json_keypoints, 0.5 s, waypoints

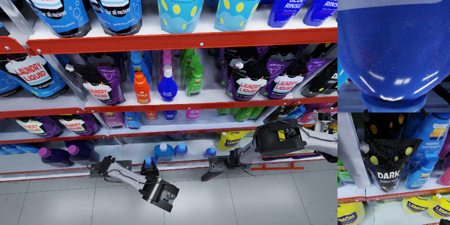R 101 -598 228, 81 -14 -57, -11 -99 8, 92. L 58 129 -131, 94 13 -32, -15 99 -3, 40. Camera -164 21 941, 46 -3 -89, -5 -100 0
{"right": {"points": [3.9, -581.7, 296.1, 107.6, -542.8, 223.4, 94.7, -653.6, 232.0]}, "left": {"points": [-54.3, 113.8, -91.8, 53.7, 159.2, -131.7, 62.7, 99.8, -129.6]}}

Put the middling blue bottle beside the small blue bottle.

{"right": {"points": [4.0, -581.6, 296.2, 107.7, -542.6, 223.6, 94.8, -653.6, 232.2]}, "left": {"points": [-85.4, -14.2, -97.2, 28.8, -6.4, -134.6, 28.5, -26.4, -134.2]}}
